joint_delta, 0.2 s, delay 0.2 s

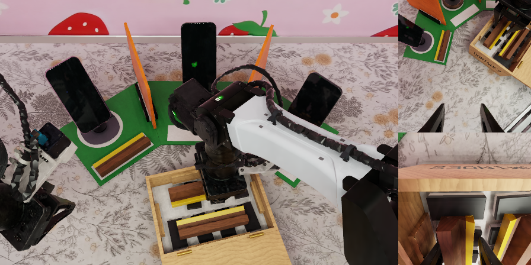R joints 41 125 103 -67 -2 117, 317 -23 69, -2 4 -100, -97 -24 1, 44. L joints -12 59 58 -58 16 24, 233 213 215, 44 -37 -82, -64 -77 0, 44. Camera 6 7 759, 53 0 -85, 0 -100 0

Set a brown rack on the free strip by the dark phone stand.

R499502501502501499478 L500500500500500500501
